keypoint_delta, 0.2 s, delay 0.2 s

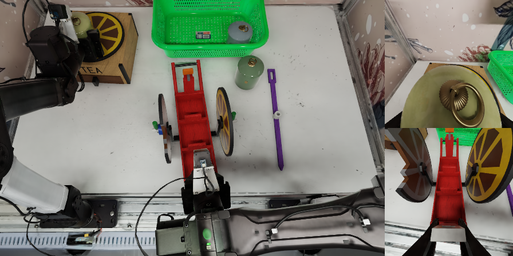R 21 581 89, -9 70 71, 99 0 13, 32. L -320 548 489, -4 34 94, 100 0 4, 79. Camera 700, 0 94 34, 100 0 0

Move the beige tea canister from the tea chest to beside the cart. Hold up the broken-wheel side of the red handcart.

R500500500531500504468500496 L508473478532502481556502515
